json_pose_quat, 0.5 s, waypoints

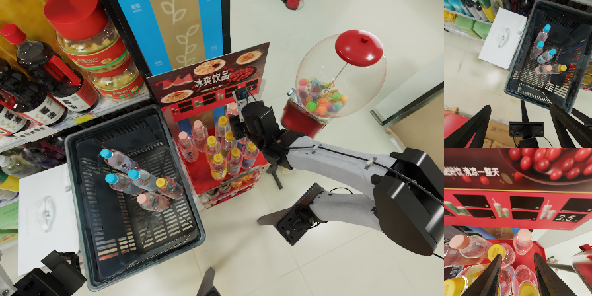R 371 -263 242, 81 -23 -55, -28 -96 0, 50. L 276 280 424, 44 2 -90, 3 -100 0, 92. Camera 140 3 830, 28 -24 -93, -66 -75 0
{"right": {"position": [0.371, -0.263, 0.242], "rotation": [0.065, 0.871, -0.123, 0.472], "gripper": 0.050}, "left": {"position": [0.276, 0.280, 0.424], "rotation": [0.005, -0.974, -0.015, -0.225], "gripper": 0.092}}

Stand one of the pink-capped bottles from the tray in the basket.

{"right": {"position": [0.412, -0.289, 0.208], "rotation": [0.075, 0.866, -0.138, 0.476]}}
